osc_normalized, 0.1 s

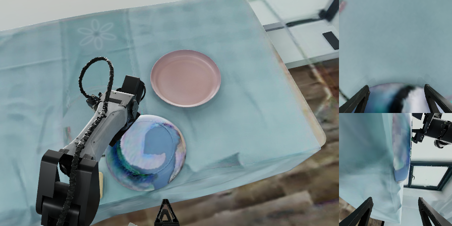R 187 -47 12, 96 -20 -17, 16 -8 98, 75. L 465 49 20, 28 26 -92, 66 -75 -1, 89. Camera 54 -25 809, 47 -12 -88, -25 -97 0

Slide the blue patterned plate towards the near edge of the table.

[0.000, 0.000, 0.000, 0.000, 0.000, 0.000, -0.60, -0.043, -0.035, 0.003, -0.015, 0.013, 0.004, -0.92]
